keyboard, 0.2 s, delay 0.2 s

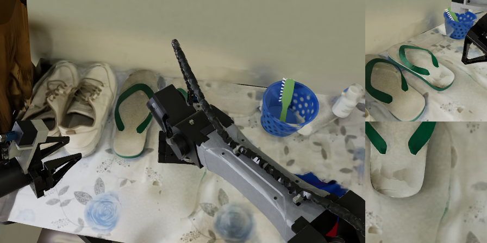R 21 678 336, 4 93 37, 100 -1 -6, 93. L -217 598 300, 76 27 59, 62 -2 -79, 44. Camera 799, 0 85 52, 100 0 0

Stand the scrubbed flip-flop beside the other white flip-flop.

-
